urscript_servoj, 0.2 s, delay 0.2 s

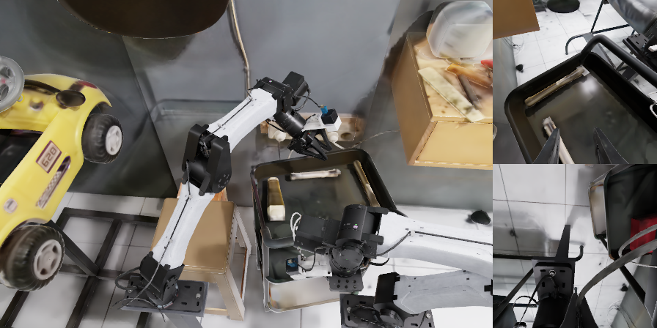R joints 74 58 46 -78 2 -20, 40 -144 108, 3 -2 -100, 100 7 3, 3. L joints -33 139 135 -71 54 70, 360 -121 164, -30 -76 -58, -93 36 2, 35. Camera -247 -16 887, 60 11 -79, 10 -99 -6
servoj([1.2986, 1.0174, 0.8083, -1.3693, 0.0338, -0.3449]) # right
rq_move(248) # right
servoj([-0.5700, 2.4308, 2.3570, -1.2364, 0.9361, 1.2183]) # left
rq_move(160) # left

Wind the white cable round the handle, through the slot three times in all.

servoj([1.2993, 1.0250, 0.7817, -1.3665, 0.0355, -0.3563]) # right
rq_move(255) # right
servoj([-0.5702, 2.4249, 2.3524, -1.2278, 0.9291, 1.2135]) # left
rq_move(162) # left
